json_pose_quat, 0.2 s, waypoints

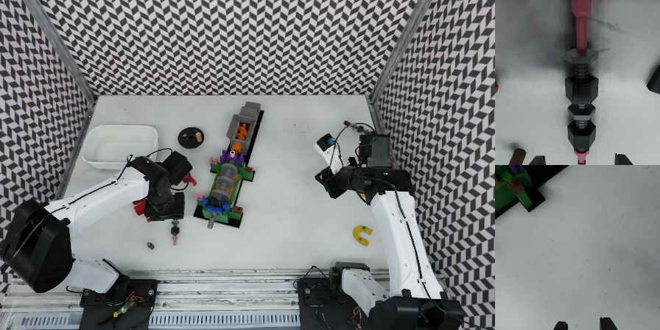R 266 -254 193, 51 37 -77, 58 -82 -1, 18. L 197 174 71, -2 1 -100, 8 -100 -1, 42. Camera -119 -39 880, 52 -1 -85, -1 -100 1
{"right": {"position": [0.266, -0.254, 0.193], "rotation": [0.107, -0.897, -0.284, -0.321], "gripper": 0.018}, "left": {"position": [0.197, 0.174, 0.071], "rotation": [0.005, -0.999, -0.041, 0.008], "gripper": 0.042}}

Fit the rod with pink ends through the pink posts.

{"right": {"gripper": 0.017}, "left": {"position": [0.202, 0.172, 0.050], "rotation": [0.000, -0.999, -0.041, -0.004]}}
